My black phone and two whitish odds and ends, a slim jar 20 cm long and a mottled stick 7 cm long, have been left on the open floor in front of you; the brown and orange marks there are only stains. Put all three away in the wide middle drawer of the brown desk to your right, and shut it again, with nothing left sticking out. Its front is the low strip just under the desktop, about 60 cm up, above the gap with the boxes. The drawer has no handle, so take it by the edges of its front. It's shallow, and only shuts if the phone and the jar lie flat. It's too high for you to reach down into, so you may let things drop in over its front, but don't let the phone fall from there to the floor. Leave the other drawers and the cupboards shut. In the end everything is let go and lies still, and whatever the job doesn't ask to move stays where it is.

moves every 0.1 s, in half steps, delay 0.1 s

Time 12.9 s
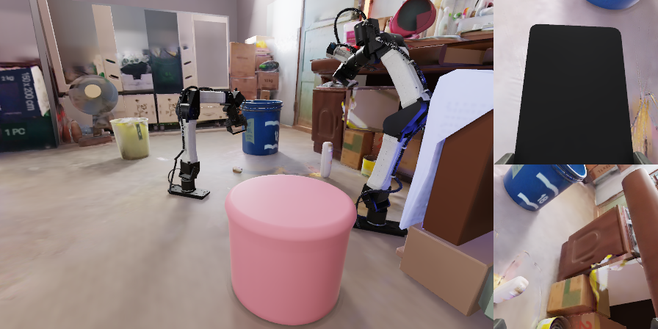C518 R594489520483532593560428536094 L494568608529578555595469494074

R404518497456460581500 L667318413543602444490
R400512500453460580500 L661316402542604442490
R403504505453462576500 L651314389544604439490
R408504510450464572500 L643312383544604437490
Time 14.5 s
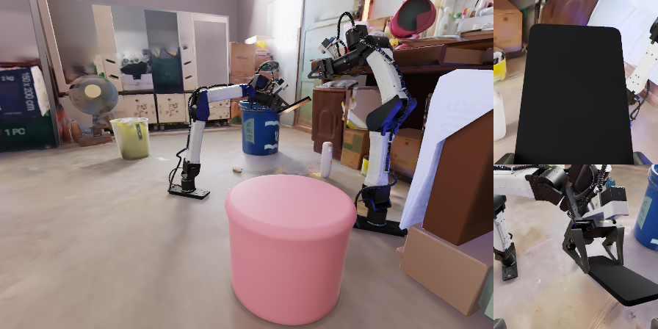C518 R568492521428535559564503577094 L554528548587524457462478410074

R500494502 L478412425521558447490
R502492500 L472416444516544454490
R502492500 L470422457511536461490
R502492500 L473426460510532466490
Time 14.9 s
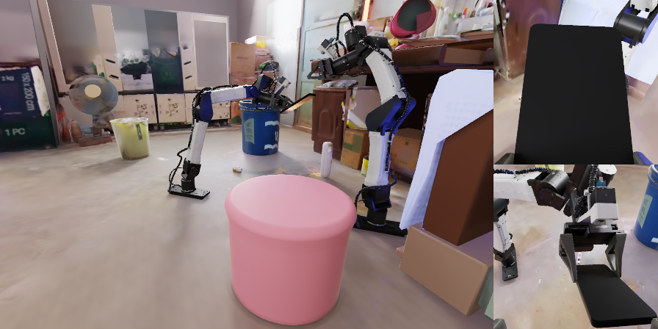C518 R568493522428535559565504576094 L555526541581518444446488417074

R500494498 L473430462508530468490
R500496498 L473432464507528470490
L476442466505526473490
L479456471504522479490
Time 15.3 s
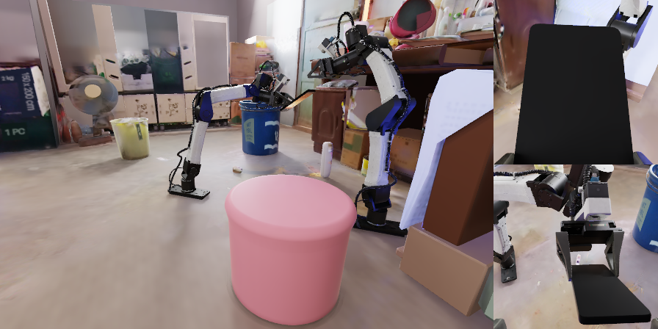C518 R568491522428534560565503576094 L555521540580514441441494419074

L479468475501518486490
R500504498 L482478479501514492490
L485484484499510496490
R501500496 L488490490
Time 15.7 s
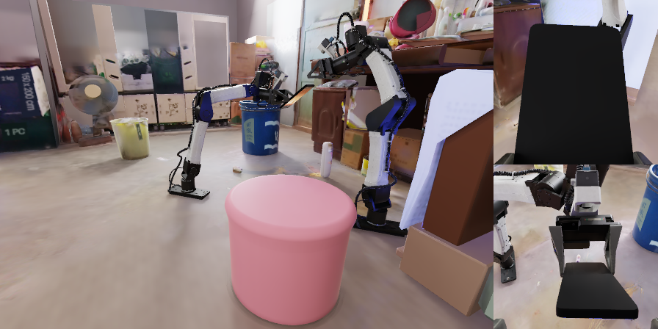C518 R568492522428534560565503576094 L553518537576509436435500424074

L493494495
L496498499
hold
hold
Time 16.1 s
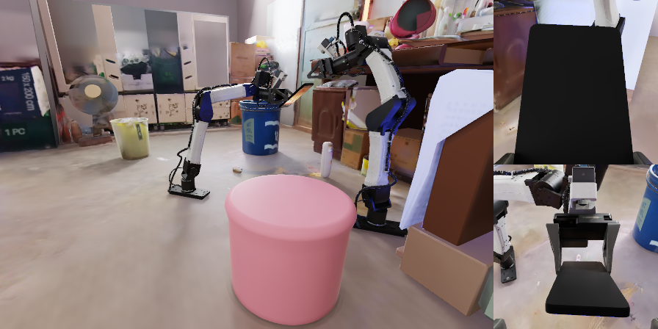C518 R568492522428534560565503576094 L553517537574508434433500425074

hold
hold
hold
hold
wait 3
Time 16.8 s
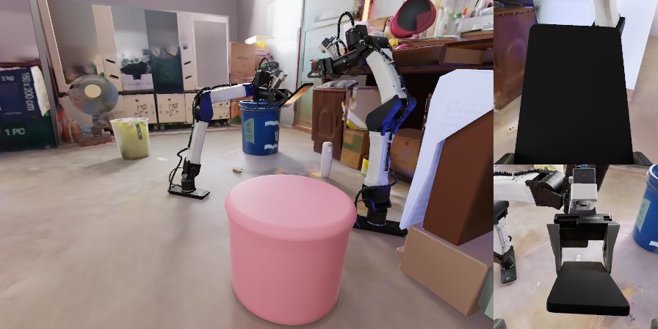C518 R568491522428534560565503576094 L552517536574508434433500425074

hold
hold
hold
hold
